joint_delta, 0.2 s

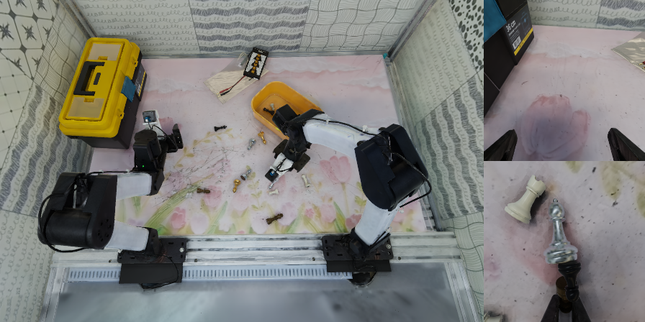R joints 31 109 68 -51 -11 -106, 255 -110 16, -16 14 -98, 69 73 -1, 10. L joints -6 89 21 43 -11 -3, 378 293 76, 89 7 -44, 8 -100 0, 84. Camera -36 24 838, 36 1 -93, -1 -100 -2

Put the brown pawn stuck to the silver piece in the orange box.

R500492509484500500490
